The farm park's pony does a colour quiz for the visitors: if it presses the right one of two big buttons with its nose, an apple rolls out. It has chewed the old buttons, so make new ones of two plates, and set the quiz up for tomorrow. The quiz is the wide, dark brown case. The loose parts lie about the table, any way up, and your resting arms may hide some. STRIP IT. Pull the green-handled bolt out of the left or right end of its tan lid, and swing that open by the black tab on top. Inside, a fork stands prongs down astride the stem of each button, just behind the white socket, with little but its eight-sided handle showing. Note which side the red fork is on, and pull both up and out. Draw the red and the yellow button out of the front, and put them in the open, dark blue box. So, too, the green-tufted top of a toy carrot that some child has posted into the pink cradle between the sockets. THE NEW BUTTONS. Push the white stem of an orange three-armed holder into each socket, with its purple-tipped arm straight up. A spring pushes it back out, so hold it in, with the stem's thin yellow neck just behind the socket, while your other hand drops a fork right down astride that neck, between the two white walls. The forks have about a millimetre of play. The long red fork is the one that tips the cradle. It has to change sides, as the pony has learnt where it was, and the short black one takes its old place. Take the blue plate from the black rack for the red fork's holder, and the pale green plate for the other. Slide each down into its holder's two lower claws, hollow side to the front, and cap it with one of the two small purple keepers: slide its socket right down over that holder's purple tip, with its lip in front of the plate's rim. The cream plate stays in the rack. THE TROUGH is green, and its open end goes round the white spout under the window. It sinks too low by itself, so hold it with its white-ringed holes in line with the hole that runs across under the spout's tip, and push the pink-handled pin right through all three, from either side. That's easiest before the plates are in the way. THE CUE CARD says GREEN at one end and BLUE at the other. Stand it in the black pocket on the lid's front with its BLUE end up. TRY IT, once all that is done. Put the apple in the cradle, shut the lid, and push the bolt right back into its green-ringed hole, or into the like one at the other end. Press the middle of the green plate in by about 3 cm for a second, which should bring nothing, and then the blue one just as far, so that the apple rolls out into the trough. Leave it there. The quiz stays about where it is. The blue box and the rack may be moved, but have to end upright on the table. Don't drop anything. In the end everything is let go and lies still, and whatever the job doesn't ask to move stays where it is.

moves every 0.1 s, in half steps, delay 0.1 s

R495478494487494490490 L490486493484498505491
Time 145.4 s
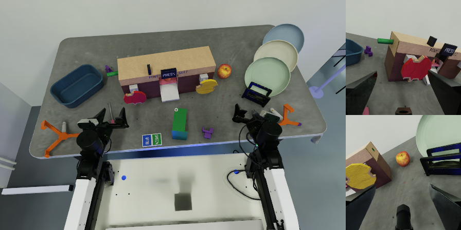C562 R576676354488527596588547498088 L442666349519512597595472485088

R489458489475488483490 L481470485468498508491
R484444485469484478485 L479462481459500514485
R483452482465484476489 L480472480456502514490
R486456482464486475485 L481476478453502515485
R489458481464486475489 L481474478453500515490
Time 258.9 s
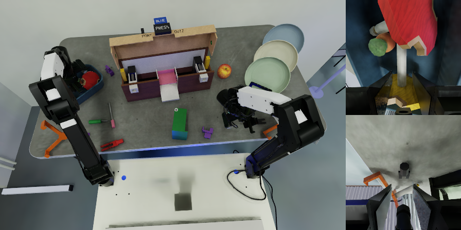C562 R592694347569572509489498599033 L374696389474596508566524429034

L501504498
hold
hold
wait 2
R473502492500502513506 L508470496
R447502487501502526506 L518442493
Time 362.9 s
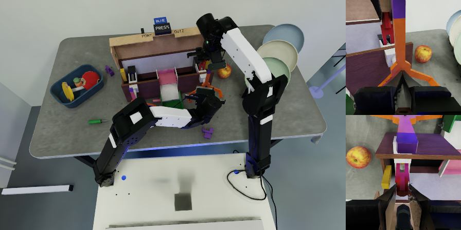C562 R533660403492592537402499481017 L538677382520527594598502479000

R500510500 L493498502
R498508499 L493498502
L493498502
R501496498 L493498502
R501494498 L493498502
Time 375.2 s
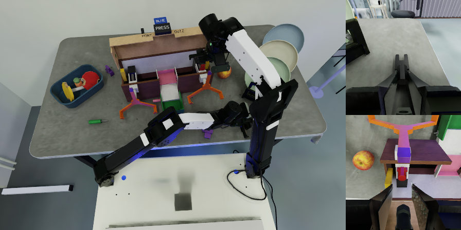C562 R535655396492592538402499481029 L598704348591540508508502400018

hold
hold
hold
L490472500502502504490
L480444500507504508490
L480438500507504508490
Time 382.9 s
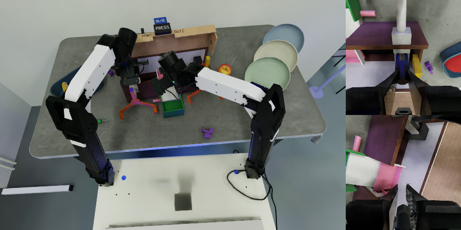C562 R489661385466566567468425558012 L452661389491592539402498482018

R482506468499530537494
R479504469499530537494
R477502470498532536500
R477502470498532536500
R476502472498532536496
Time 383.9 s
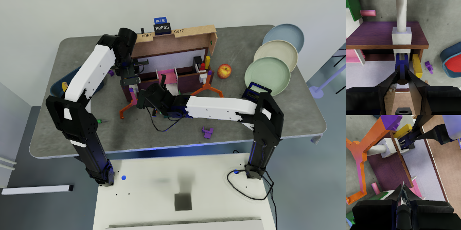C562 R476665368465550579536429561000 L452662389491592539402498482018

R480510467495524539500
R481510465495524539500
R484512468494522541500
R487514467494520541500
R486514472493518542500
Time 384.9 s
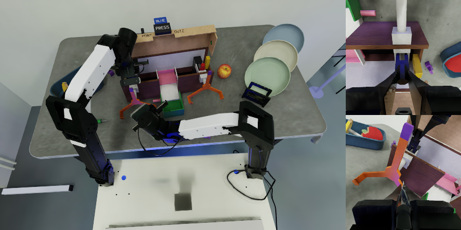C562 R467672354457537582581475553000 L452662389491592539402498482018

R480510503498508529500
R484506505499506522500
R485506506501504516500
R487510507500504513500
R487508507500504513500
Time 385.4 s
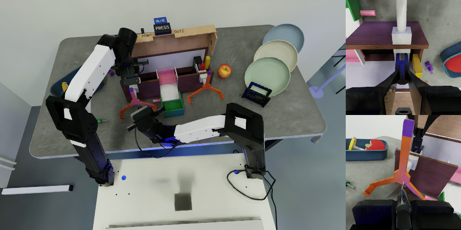C562 R462674354453531583585491551000 L452662389491592539402498482018

R487506507500504513500
R487506507500504513500
R492506507501502508500
R496504505
R500502503
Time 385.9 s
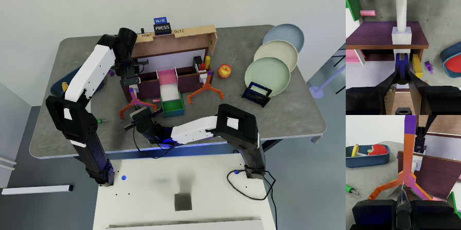C562 R459675355451527583586499551000 L452662389491592539402498482018

R502506504
R502506504
R503506502
R502504501
hold
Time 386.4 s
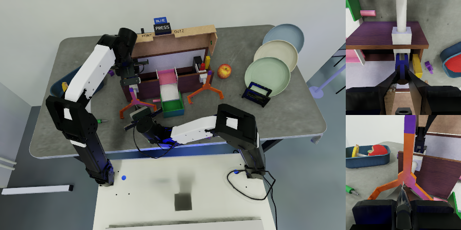C562 R459675355452527583586499550000 L452662389491592539402498482018

hold
hold
hold
hold
R498500519 L499502502500500503490
R496500535 L499504502
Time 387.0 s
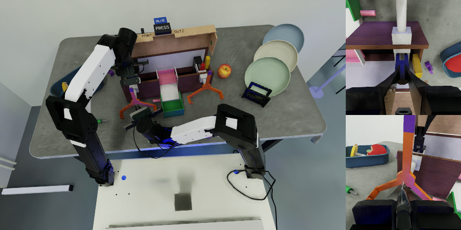C562 R459676356452527584587498550000 L452661389491592539402498482018

R495500529 L502504501
R497500523 L502504501
R497500520 L503502500
R499500517
R499500517
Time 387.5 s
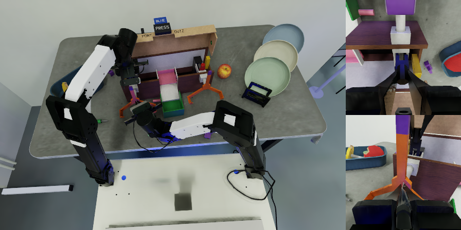C562 R459676361452527583586498551000 L451662389490591539402497482018

R500500523
R502500527
R506500532
R507498533
R509498534500506500500
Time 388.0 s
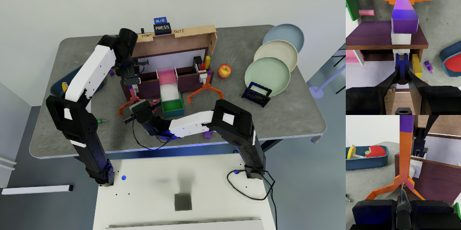C562 R457676363450527582585499553000 L452662389490591539402497482018

R510498530500508500500
R512498524502508501500
R513498520502506501500
R511496519502506501500
R512496517502506501500
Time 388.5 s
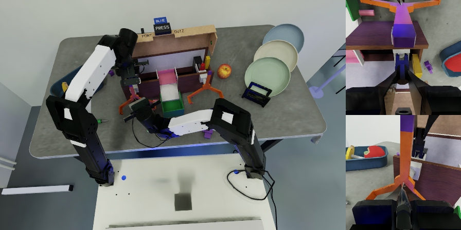C562 R457676365450527582585499552000 L452662389490592539402497482018

R512498517502508501500
R511496516502506501500
R510496513500506500500
R510498510
R508500509
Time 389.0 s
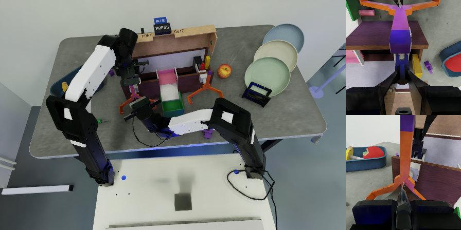C562 R457676366450527582585499552000 L452662389490592539402497482018

R508500509
R508500509
R508498509
R508498509
R510498507
R508498509 L500506503
R508500509 L500512503496500499490
R510500507 L500516503
R508498509 L500514503
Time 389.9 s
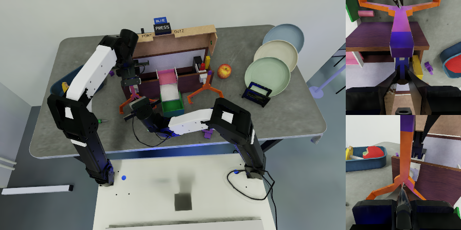C562 R457676366450527582585499552000 L452664389490592537402496482018

R508498509 L499506502
R510500507 L500508500
R510498507 L500512500
R508498509 L500512500
R508500509 L500510500
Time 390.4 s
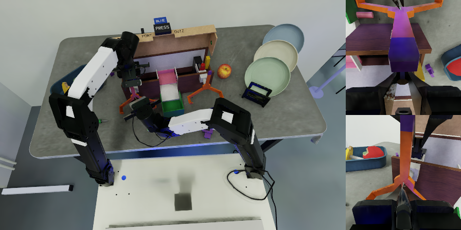C562 R457676366450527582585499552000 L452667390490592537402496482018

R510500507 L498510499
R510498507 L498510499
R508498509
R508500506
R508500506
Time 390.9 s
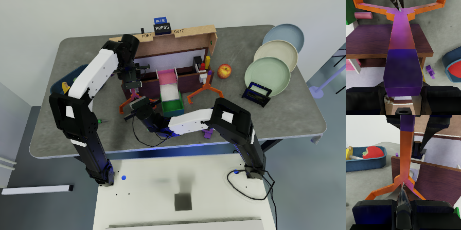C562 R457676366450527582586499552000 L452669390490592538402496482018

R508500506
R508500506
R508500506
R508500506
R508500506
R508500506 L500500500498500499514
R508500506 L500500500498500499514
R508500506 L500500500500500500511
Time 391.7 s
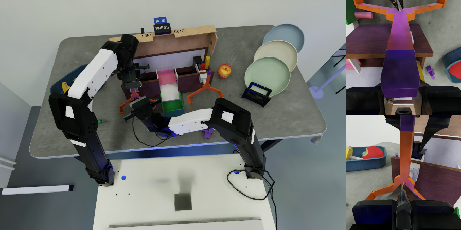C562 R457676366450527582586499552000 L451669389490592537402497482028

R508500506 L503498502
R508500506 L503498502
R508500506 L503498502
R508500506 L502498501
R508500506 L503476492
R508500506 L503456482
R508500506 L504450478
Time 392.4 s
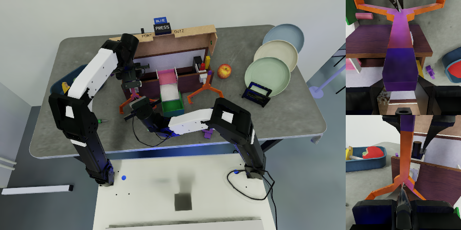C562 R457676366450527582586499552000 L452666389491592538401497483030

R508500506 L501456478
R520494487 L500466480
R531488466 L499470482
R547474465498504496514 L498474486
R550464468493498492507 L496478489
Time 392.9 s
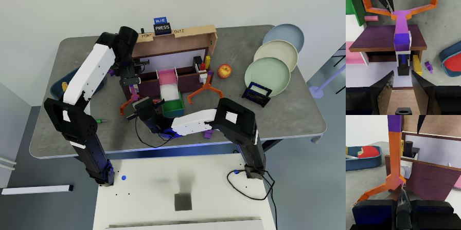C562 R465674365456527586589497546002 L453657385491592538401497484030

R549468489489492489509 L496486492
R546480505487490485500 L496490495
R545488514486490482500 L496492495
R523494500488488486500 L498494496
R521494499488488486508 L497496498
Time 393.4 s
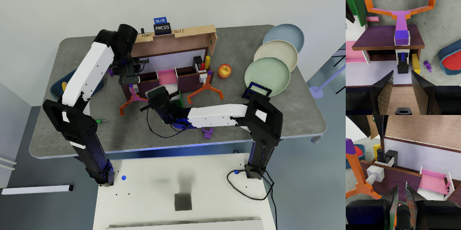C562 R480666372463536586590492542011 L453655384491592537401497484030

R529492505487486485508 L497496498
R542484514487488485505 L497498498
R525488504490488490500 L497498498
R520490500489488489508
R526488505487488487508
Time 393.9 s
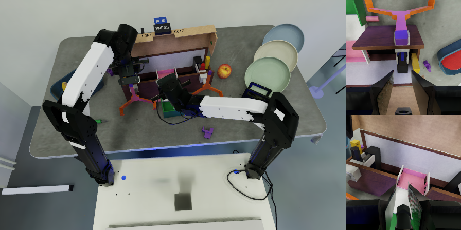C562 R491663378467546583589485543021 L453655384491592538401497483030

R542480514487490485505
R525488504489488489500
R519490502489488489508
R525486507487488487508
R538476516485490486505
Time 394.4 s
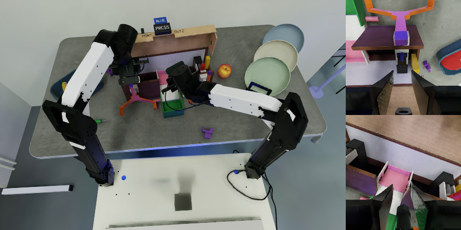C562 R504658386474554580588479543032 L453655384491592537402497483030

R521482506487490490500
R519488502487488490509
R526486505487488487509
R539480515485490486505
R522488504487490490500
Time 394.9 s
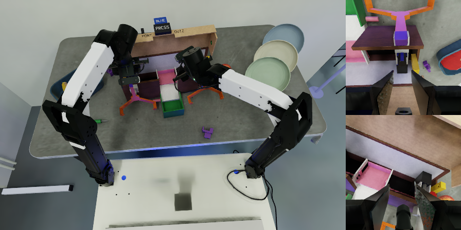C562 R517652394483561577587472541040 L453655384491592537402497483030

R520496500486488489508
R528494503485488486508
R543488510487490485505
R524492501489488489500
R522500494486488489509
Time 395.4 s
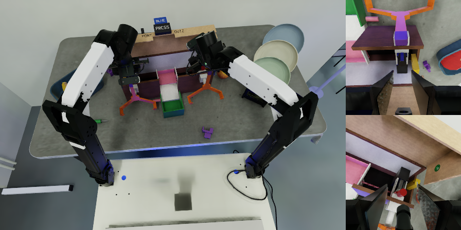C562 R531648400492567573584465542047 L453655384491592537402497483030

R531500496487488487509
R547496501487488485506
R525498497489488489500
R523502493489486489500
R533506490487486487500
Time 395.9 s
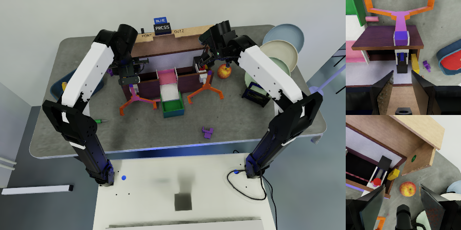C562 R544647402500573569578457545056 L453655384491592537402497483030

R550504493487488485500
R526502492490488490500
R523504490490488490500
R533506490490488490500
R549506492488488486500
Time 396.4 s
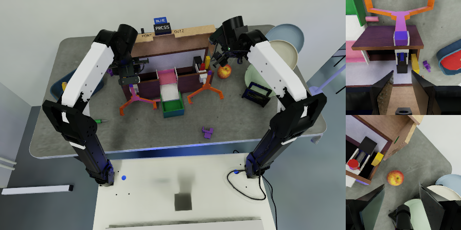C562 R560647403511576564572450548056 L453655384491592537402497483030

R526504492492486491500
R523502490492486491500
R533502490492486491500
R549504489490488490500
R526504489492486494500
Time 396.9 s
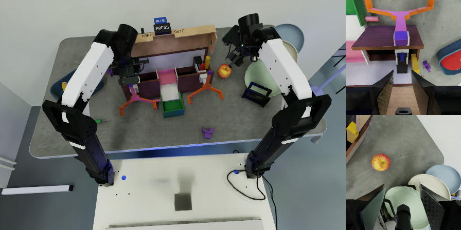C562 R577647403521577560565443551056 L453655384491592537402497483030

R521506489492486494500
R530508487490484493500
R547506488492486491500
R522506491494486495500
R518504493494486495500
